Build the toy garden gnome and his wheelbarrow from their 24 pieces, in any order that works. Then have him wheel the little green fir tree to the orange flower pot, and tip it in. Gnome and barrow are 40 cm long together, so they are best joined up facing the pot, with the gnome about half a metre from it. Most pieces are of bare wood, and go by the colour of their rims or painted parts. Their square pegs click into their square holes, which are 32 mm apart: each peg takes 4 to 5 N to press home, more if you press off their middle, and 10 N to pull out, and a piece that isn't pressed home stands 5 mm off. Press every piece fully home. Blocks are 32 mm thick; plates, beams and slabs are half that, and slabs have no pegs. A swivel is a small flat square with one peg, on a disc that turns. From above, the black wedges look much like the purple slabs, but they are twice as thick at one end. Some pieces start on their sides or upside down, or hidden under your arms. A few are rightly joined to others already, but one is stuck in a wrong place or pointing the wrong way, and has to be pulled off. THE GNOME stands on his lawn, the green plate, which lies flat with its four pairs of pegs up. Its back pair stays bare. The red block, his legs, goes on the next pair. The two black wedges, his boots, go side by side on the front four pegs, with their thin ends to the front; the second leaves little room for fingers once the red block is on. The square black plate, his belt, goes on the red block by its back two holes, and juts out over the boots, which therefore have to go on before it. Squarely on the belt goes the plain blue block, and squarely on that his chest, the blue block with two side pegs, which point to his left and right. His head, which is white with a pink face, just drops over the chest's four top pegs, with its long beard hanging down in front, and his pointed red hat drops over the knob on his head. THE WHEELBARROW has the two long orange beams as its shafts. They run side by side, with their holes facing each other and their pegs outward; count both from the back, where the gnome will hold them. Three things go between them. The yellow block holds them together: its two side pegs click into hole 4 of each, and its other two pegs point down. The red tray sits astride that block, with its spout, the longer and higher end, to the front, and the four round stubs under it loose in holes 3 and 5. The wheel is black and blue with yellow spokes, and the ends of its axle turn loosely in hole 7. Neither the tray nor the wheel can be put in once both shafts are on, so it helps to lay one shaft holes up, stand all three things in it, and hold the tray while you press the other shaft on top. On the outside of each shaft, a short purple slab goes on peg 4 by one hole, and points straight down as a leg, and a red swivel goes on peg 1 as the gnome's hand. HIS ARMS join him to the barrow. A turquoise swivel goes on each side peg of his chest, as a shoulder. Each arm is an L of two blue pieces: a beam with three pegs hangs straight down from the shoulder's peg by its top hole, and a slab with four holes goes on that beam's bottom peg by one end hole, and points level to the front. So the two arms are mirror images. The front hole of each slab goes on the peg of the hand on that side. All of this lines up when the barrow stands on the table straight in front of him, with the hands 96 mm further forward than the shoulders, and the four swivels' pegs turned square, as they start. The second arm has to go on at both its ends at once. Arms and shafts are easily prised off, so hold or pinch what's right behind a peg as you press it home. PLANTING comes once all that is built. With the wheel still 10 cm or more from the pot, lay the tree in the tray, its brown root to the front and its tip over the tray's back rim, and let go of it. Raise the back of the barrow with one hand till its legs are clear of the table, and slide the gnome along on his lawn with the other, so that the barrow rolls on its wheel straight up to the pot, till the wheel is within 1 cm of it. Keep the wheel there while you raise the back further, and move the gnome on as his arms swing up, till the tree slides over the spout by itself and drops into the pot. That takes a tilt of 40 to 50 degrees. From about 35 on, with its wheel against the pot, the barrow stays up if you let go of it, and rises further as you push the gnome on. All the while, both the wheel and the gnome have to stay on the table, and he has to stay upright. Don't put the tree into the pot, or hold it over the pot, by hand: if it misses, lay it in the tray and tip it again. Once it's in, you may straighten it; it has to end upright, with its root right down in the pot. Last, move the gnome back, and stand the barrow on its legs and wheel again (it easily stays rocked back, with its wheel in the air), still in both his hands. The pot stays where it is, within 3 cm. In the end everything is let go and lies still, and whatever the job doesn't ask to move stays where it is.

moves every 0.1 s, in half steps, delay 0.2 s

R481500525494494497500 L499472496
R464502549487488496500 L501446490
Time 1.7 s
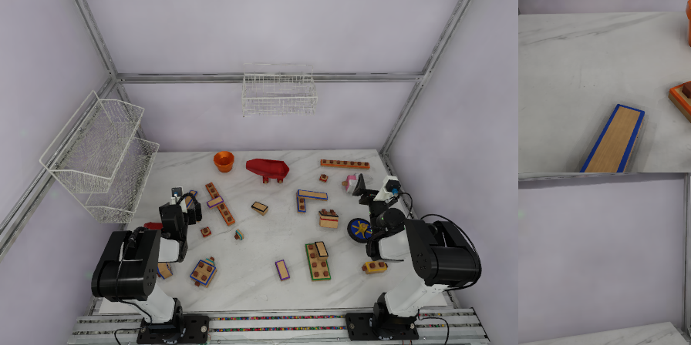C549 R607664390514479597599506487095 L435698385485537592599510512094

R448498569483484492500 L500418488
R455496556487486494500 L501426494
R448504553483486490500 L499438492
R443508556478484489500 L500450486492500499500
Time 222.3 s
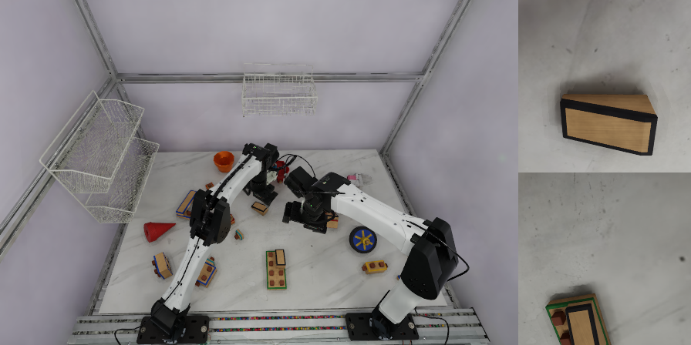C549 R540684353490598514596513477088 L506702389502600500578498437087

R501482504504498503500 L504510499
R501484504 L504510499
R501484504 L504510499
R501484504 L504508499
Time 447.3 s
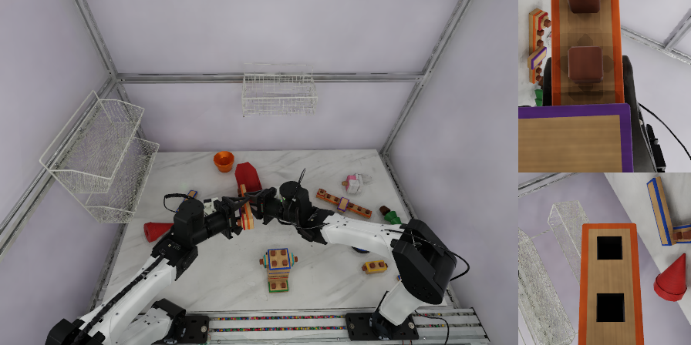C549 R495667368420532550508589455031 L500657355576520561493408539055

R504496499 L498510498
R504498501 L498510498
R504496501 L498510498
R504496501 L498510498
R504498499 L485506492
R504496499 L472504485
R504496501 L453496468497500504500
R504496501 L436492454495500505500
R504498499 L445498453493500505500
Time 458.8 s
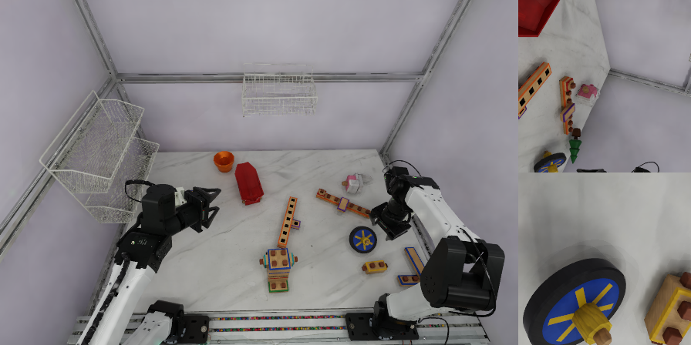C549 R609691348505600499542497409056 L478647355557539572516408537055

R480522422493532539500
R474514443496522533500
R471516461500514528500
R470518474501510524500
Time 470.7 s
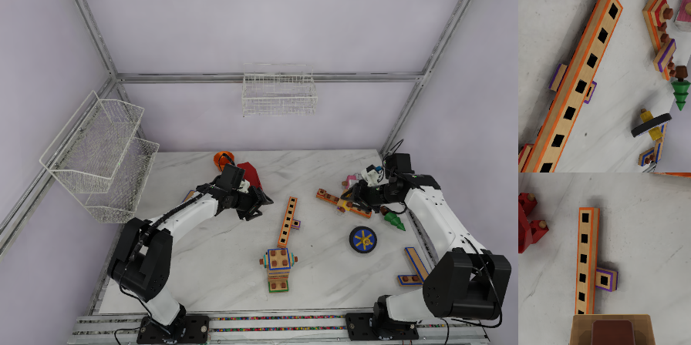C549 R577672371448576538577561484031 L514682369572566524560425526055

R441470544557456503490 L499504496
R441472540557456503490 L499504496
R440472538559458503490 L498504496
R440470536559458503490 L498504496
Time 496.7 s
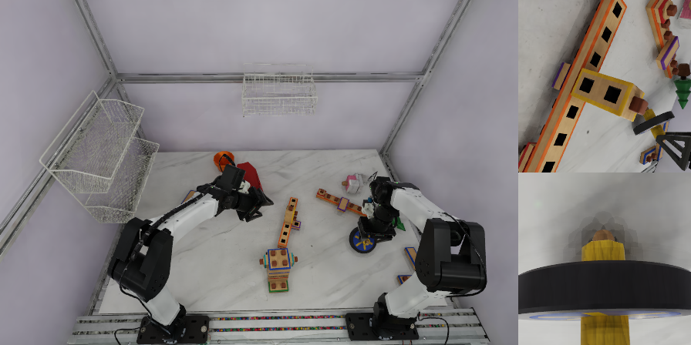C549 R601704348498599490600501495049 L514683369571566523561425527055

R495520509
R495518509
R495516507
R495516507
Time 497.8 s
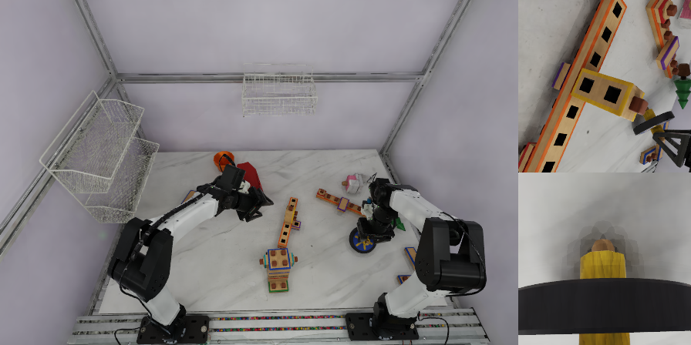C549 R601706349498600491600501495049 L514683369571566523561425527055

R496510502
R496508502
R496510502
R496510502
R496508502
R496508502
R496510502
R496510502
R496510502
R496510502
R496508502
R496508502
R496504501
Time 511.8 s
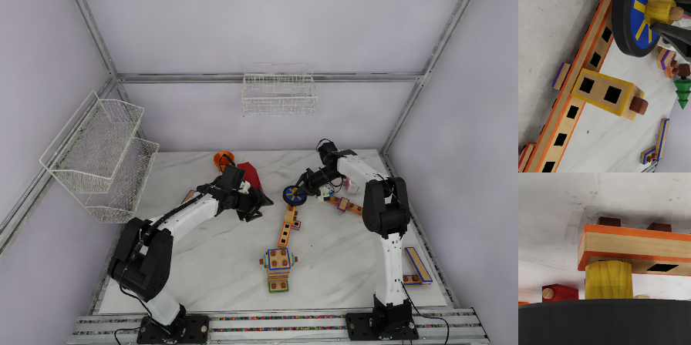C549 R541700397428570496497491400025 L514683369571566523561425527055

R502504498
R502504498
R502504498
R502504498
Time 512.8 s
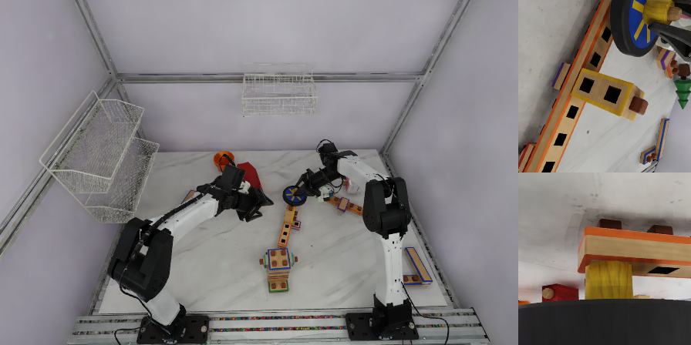C549 R541700397428569496497491400026 L514683369571567523561426527049

L499510559508492533500
R502498504 L491520558507490541500
R502498504 L491520570510490547500
R502498504 L487522570511490551500
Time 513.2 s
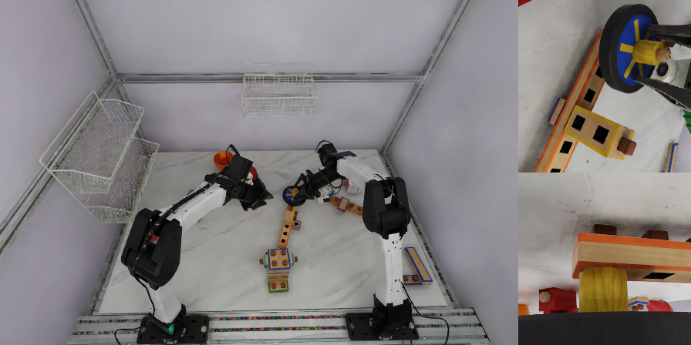C549 R540701396428569496497490401048 L516682379563573528568431526029

R513484508500502500500 L478526561509490555500
R522468511 L475526558509490557500
R536444512 L472526548507492558500
R546424510 L469526538507492554500
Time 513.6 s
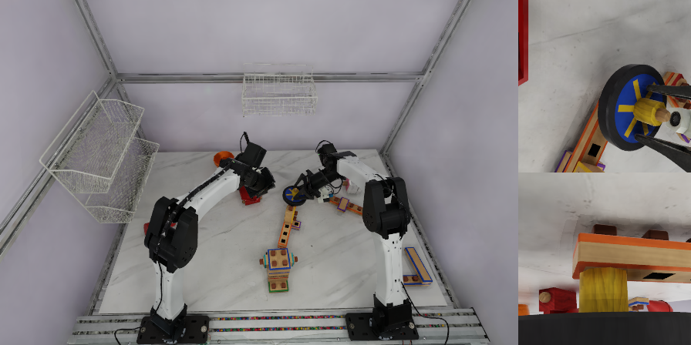C549 R540700396428570495497490401048 L518683391546581536580445524029

R547428506 L467524526504494546500
R534450500 L465522525504494548500
R517468492 L465518529507494552500
R509478493 L466516531509496557500
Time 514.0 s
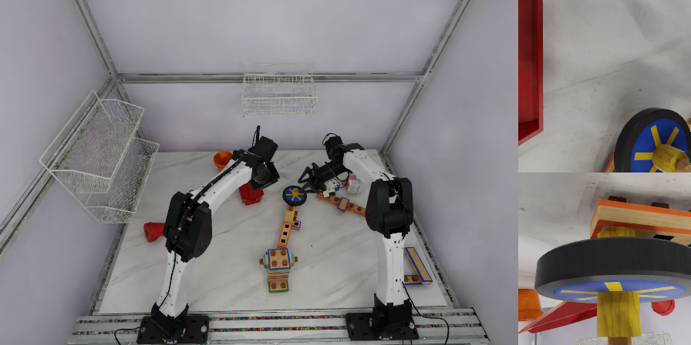C549 R546693399428570497496492400048 L517685399527587541589461524029

R504478498 L463518525510496559500
R504476501 L458522520507496556500
R504476503 L458524516505496552500
R504476503 L461522509503496540500
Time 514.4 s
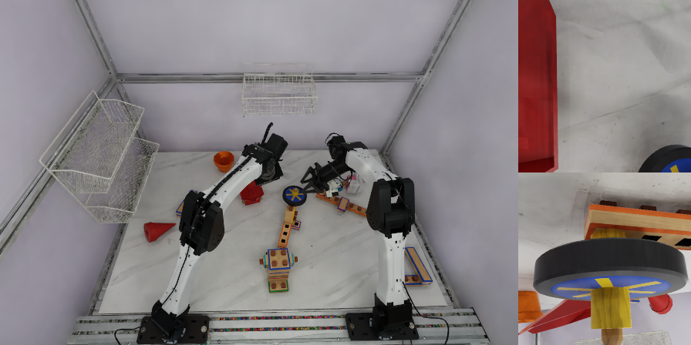C549 R547692398429570496496489401048 L516686405508588547595479523029

R502476504504500503500 L466522504500498530500
R503476506504500503500 L470522502499498522500
R503476506504500503500 L474522505500498518500
R503476506504500503500 L477526509500498516500
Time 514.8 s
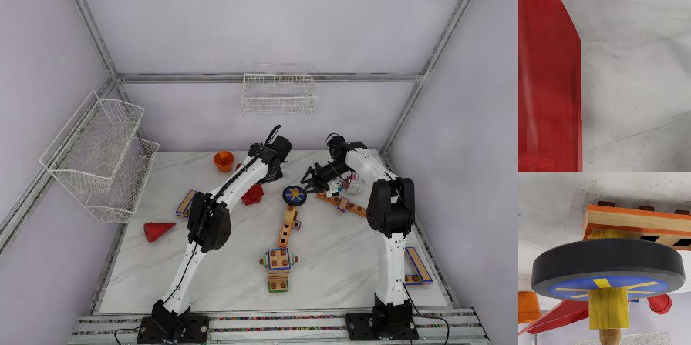C549 R547692398429570495496489401048 L513688407495587549597492524029

R503476506504500503500 L479528509500498514500
R503476506504500503500 L481530509500498514500
R502478504504500503500 L483528506500498512500
R500482502 L484524504500498512500
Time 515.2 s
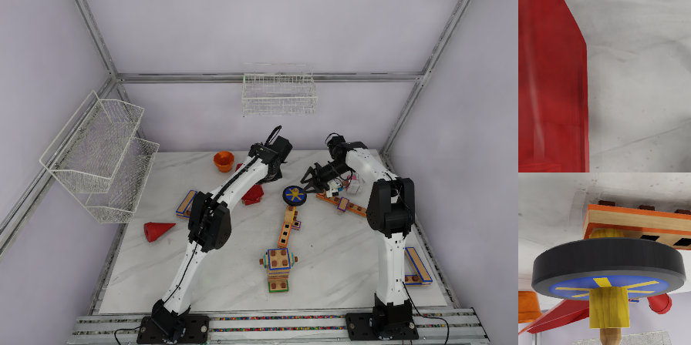C549 R547692398429570495496489401048 L512689407493587549597495523029

R500486500 L486522502499498510500
R500488498 L486520502499496510500
R502488500 L486520502499496510500
R500488500 L486518502499496510500
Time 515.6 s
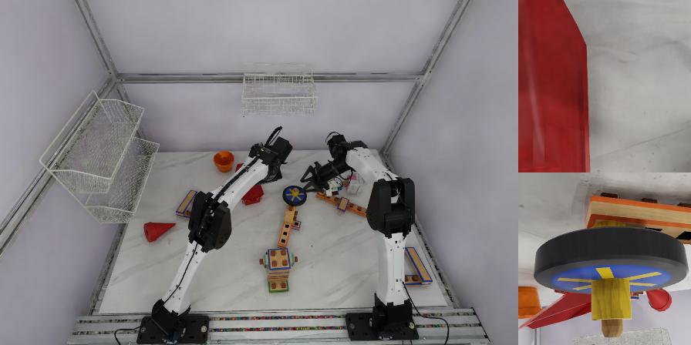C549 R547691398428570496496490401048 L512689407493587549597495523029

R500488500 L486518502499496510500
R500488500 L486518502499498510500
R502488500 L486518502499498510500
R500488500 L486518502499496510500
R500488500 L486518502497498510500
R500488500 L486518502497498510500
R500488500 L486516502499498510500
R500488500 L488512500499498508500
R500488500 L488510500499498508500
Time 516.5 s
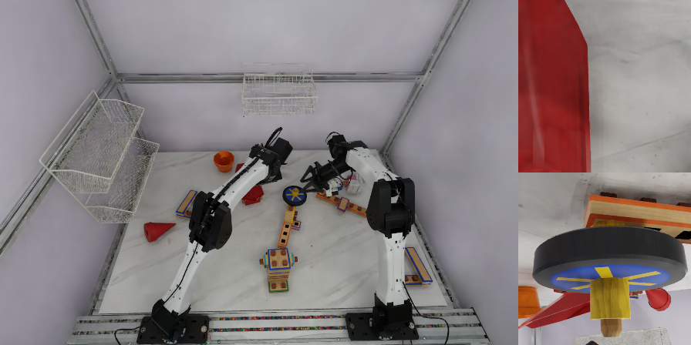C549 R547691398428569496496490401048 L511691408492587549597496523029

R500488500 L486510500499498508500
R500490500 L488510500499498508500
R500492500 L488510500499498508500
R500494500 L488510500499498508500
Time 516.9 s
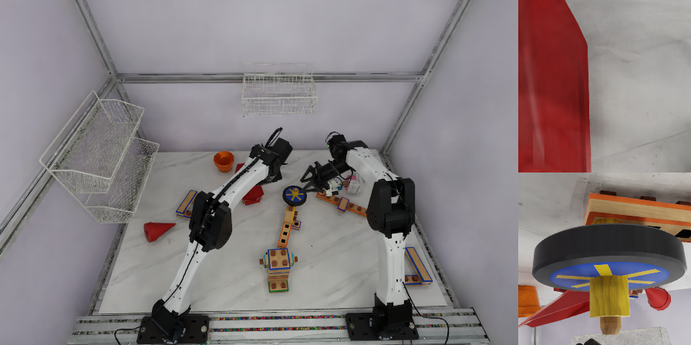C549 R547690398428569496496490401048 L511691408492587549597496523029

L488510500499498508500
L488510500499498508500
L488510500499498508500
L490510499499498508500
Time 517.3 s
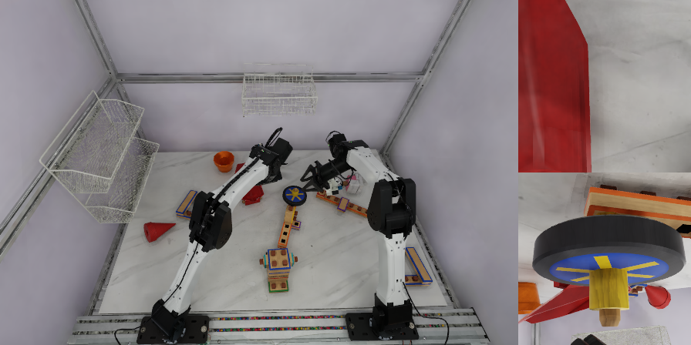C549 R547689398428569496496491400048 L511691408491587549597496523029

L492510499499498506500
L494508499
L496504499
L496504499
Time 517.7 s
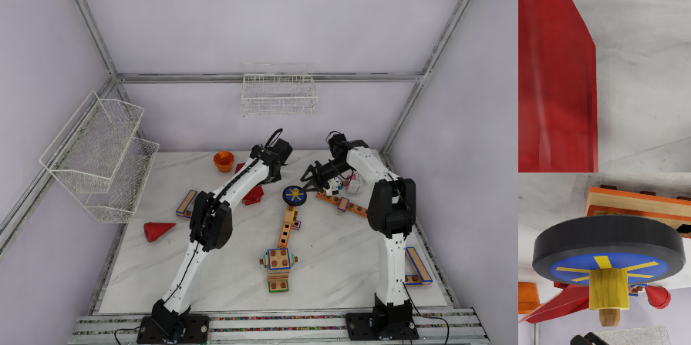C549 R547689398428569496496491400048 L510691408489586549597499524029

L496504499
L489524509
L484538516
L482550520
L483548524
L491542523
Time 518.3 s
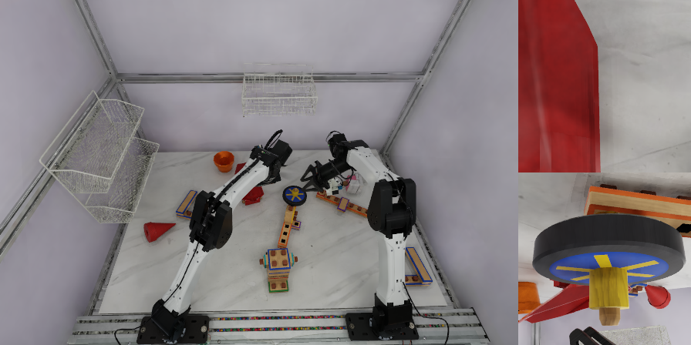C549 R547689398428569496496491400048 L509694408488586549597500524029

L496534519
L500530514
L500522512
L498520512
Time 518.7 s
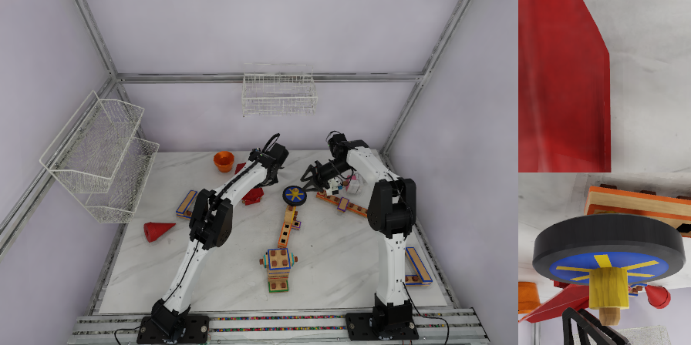C549 R547689398428569496496491400048 L508700411487586549597501524029

L495522511
L493524511
L493528511
L495526507
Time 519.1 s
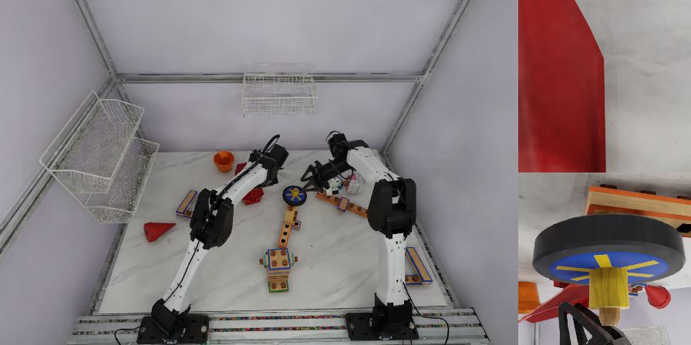C549 R547689398428569496496491400048 L508701412488586549597500524029

L497520504
L496514502
L497510504
L496512502
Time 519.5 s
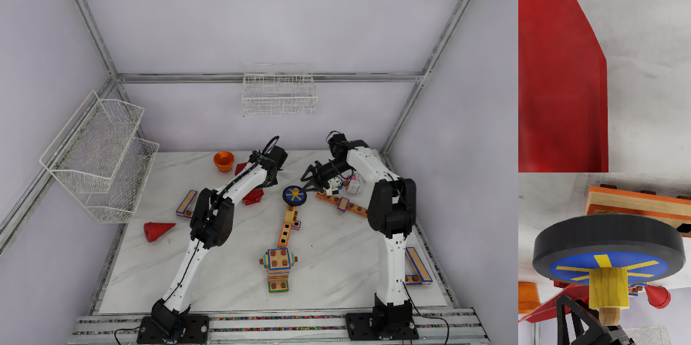C549 R547689398428569496496491400048 L508703413487586549597500524029

L496512502
L496512502
L496510502
L496510502
L496510502
L496510502
L496510502
L496510502
L496510502
L498508500
L500506500
hold
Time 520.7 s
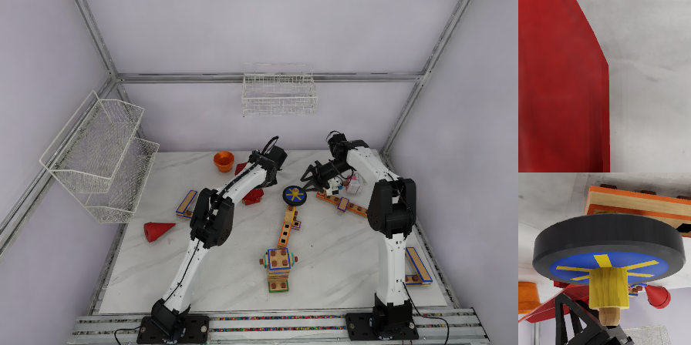C549 R547689398428569496496491400048 L507704413487586549597500525029

hold
hold
hold
hold
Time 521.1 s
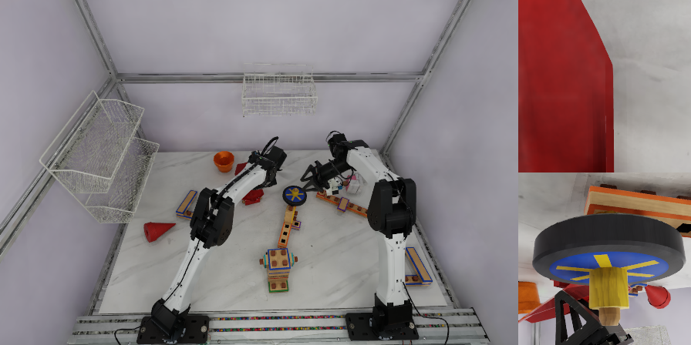C549 R547689398428569496496491400048 L507705413487586549597500525029

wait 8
L500498500500498500472
L500498500500498500472
L500498500500498500490
hold
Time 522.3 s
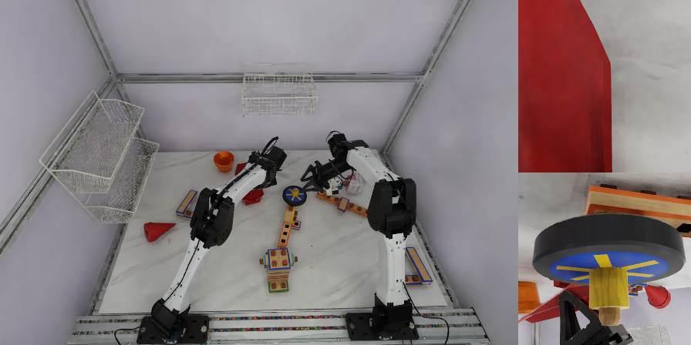C549 R547689398428569496496491400048 L507705413488586549597500524007

hold
hold
hold
hold
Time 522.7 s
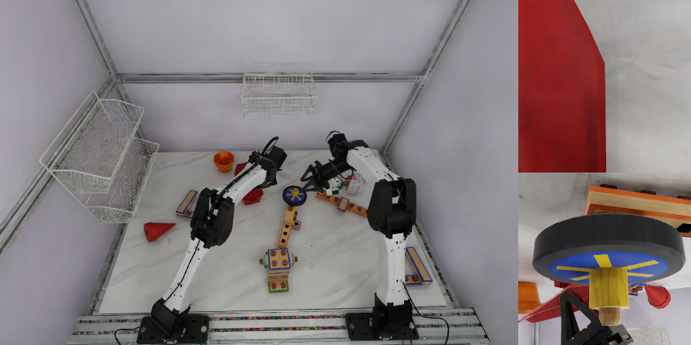C549 R547689398428569496496491400048 L507705413488586549597500524003

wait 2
R497488476509488491500 L500486500
R494474452518478484500 L500472500
R496466436523472477500 L502442504501500496498
R499470428523468475500 L505414507503500490498
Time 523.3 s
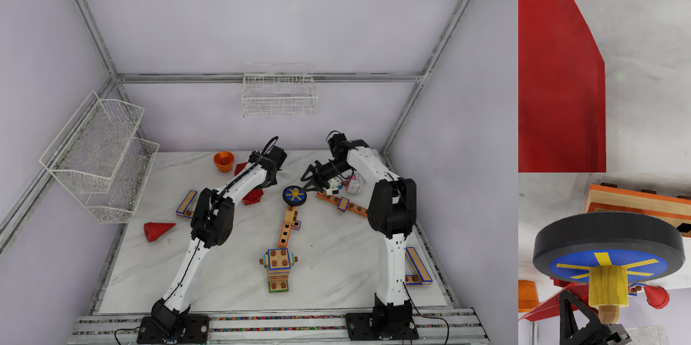C549 R547688397428570497498493400048 L507705413487587548597500525003

R501488441517474476500 L505414507503498490498
R510502440515472472500 L509430511503496477498
R516506433516470470500 L511458511500494468498
R518500423520464467500 L516478514497494460498
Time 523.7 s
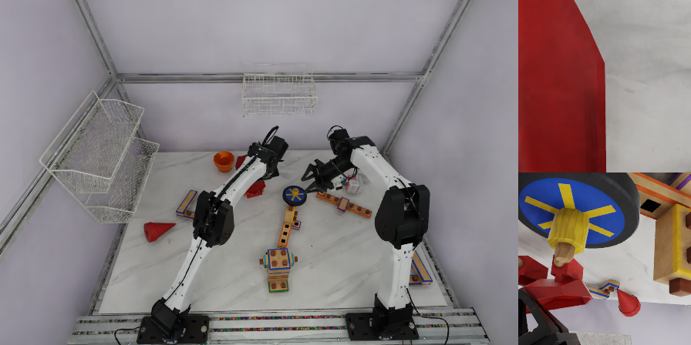C549 R546679388435576498511507401048 L509693416492586551596494526003

R520490417524460467500 L523470523502494451498
R517496443517472474500 L532460530509496446498
R516512470508482481500 L541450533513496442498
R513526488500492486500 L542428531516498439498
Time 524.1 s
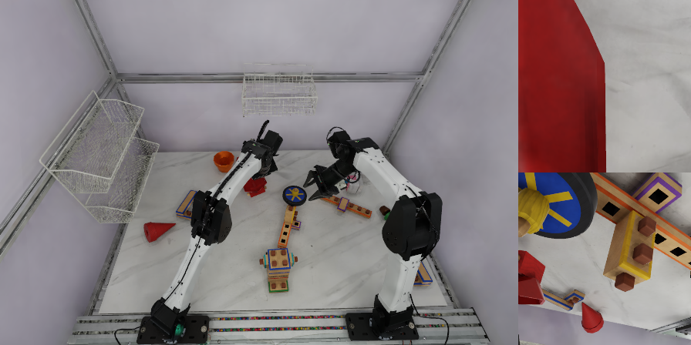C549 R548675378444583497528516405048 L510693417503588547593480531003

R509534495496496488500 L547396536524498434498
R507532495495498489500 L545376537530500432498
R505528495495498491500 L545372537531502429498
R503526496495498493500 L540378531530504432498
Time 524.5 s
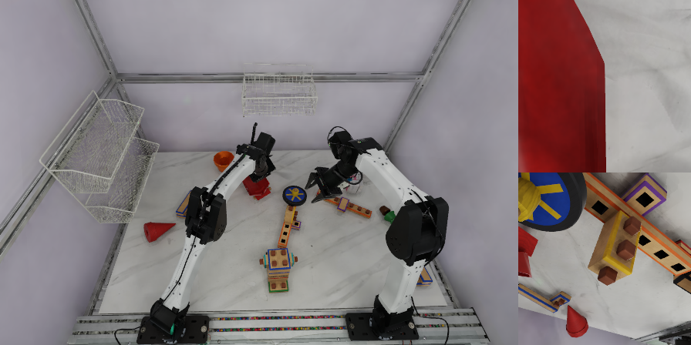C549 R549674375448585498533518408048 L513697419519587545585462536003

R503526496495498493500 L538378527530506432498
R503526496495498493500 L535378520530510432498
R503526496495498493500 L534372514530512432498
R503526496495498493500 L531364506532514431498
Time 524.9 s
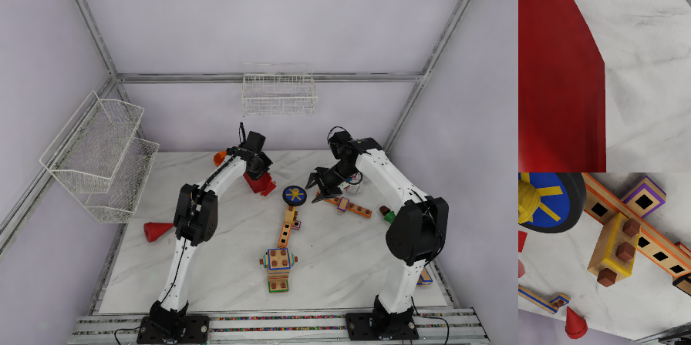C549 R549674375448585498534518408048 L514693421539578549571441538003

R503526496495498493500 L530358500533516431498
R503526496493498493500 L525356487535520431498
R503524496493500493500 L520354479537524431498
R502522498495500495500 L514356466538528433498
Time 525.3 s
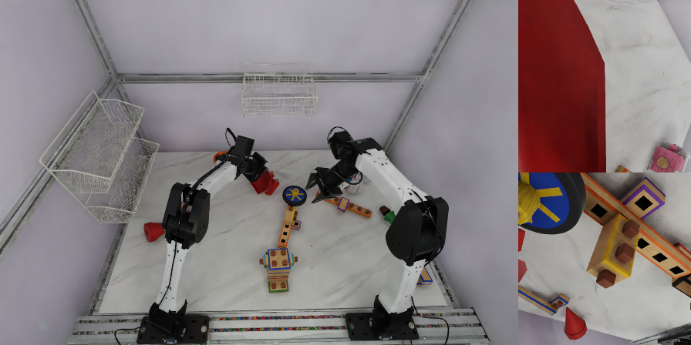C549 R549675375449586498534518408048 L515689419560563550551422536003

R500522498495500495500 L511356456540530434498
R500520498496500497500 L504360439540534436498
R498518498496500497500 L500364425542538438498
R498516498496500497500 L495372414543540444498
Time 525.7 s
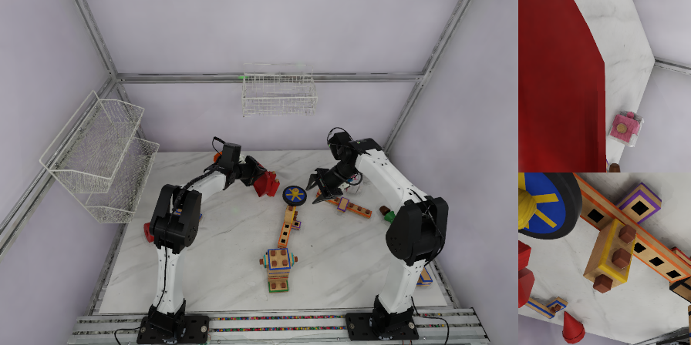C549 R550675375450586497534517408048 L513686414575546548534412533003

R498516500 L492380408544542450498
R498516500 L493386416543538458498
R498516500 L495402414544538464498
R498516500 L494418408544538468498
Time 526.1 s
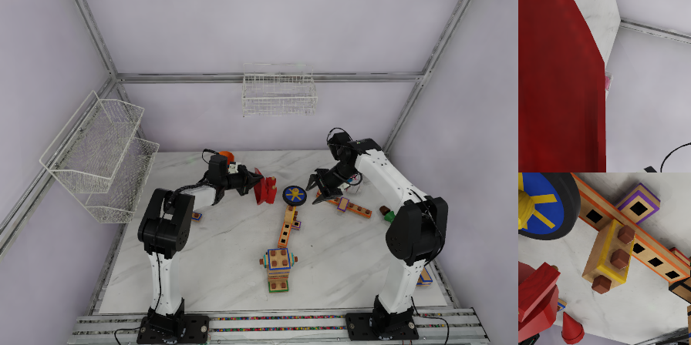C549 R550675375450586497535517408048 L510684403587527541516405527003

R498516500 L495426418541532473498
R498514500 L511434428538528479498
R500512500 L525436440538524483498
R500508500 L529448446534520485498
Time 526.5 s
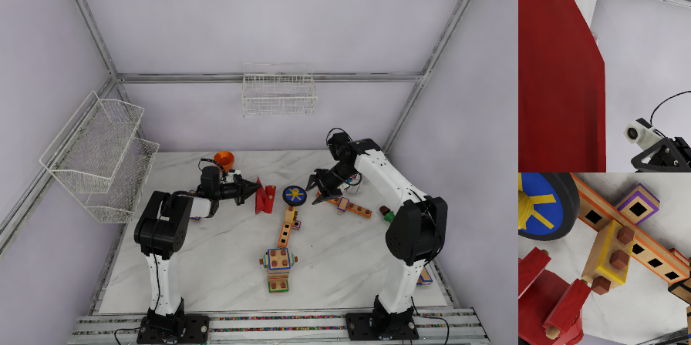C549 R550676375450587497535517408048 L509683393594514532507403522003

R500506500 L524456455529516488498
R500504500 L527464460525514491498
R500504500 L526470468523512493498
R500504500 L524476471521510493498
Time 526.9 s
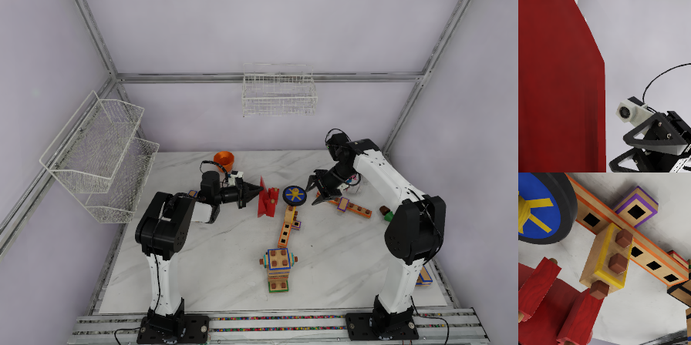C549 R549677375451587496535516408048 L511681389596507528503401515003

R500504500 L523482473518508496498
R500504500 L519484477518506496498
R500504500 L518482480518506496498
R500504500 L518482480518504496498
